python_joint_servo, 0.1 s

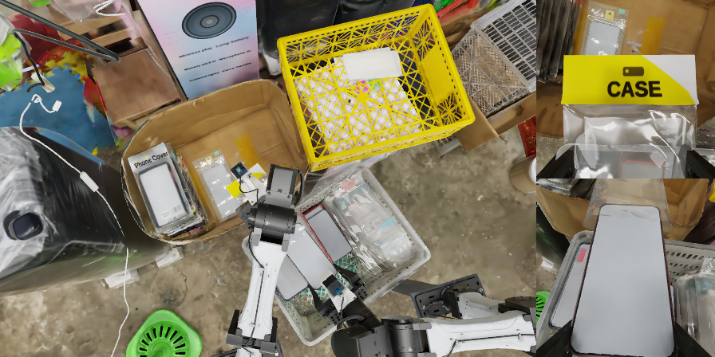R joints 80 91 82 -45 42 41, 182 55 929, 74 31 -60, 40 -92 2, 74. L joints -27 121 138 -92 -14 -48, 406 147 933, 34 10 -93, 37 -93 4, 83. Camera 279 167 1857, 18 -5 -98, -28 -96 0
right.servo_j([1.392, 1.584, 1.428, -0.785, 0.738, 0.719])
right.gripper.move(0.074)
left.servo_j([-0.476, 2.106, 2.411, -1.603, -0.243, -0.840])
left.gripper.move(0.083)

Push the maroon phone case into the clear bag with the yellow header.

right.servo_j([1.379, 1.601, 1.444, -0.771, 0.721, 0.709])
right.gripper.move(0.063)
left.servo_j([-0.476, 2.106, 2.411, -1.603, -0.241, -0.839])
left.gripper.move(0.072)
